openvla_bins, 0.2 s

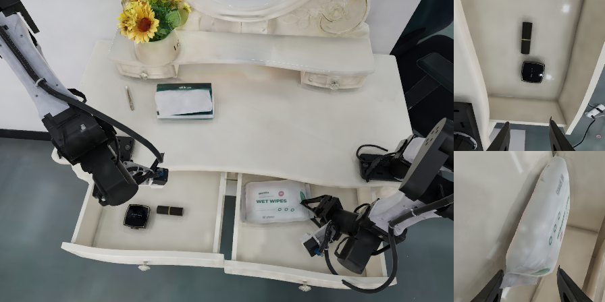R 226 162 862, -60 -12 79, -47 -75 -47, 54. L -237 87 731, 2 47 88, 0 88 -47, 39. Camera 908, -1 -48 -88

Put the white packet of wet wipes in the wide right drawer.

129 129 127 127 128 128 153 128 128 128 128 128 128 110
